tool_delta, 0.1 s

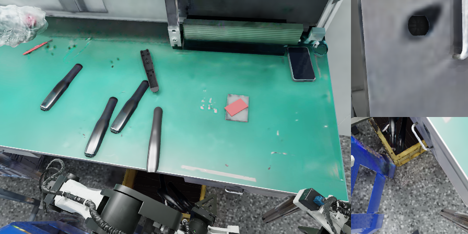R 236 609 74, -42 83 38, 66 -1 76, 36. L 41 798 160, 49 36 80, -13 93 -34, 36. Camera 717, -8 86 51, 100 9 0

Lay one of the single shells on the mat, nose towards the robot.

R500500500500500500499 L468429434489484497501
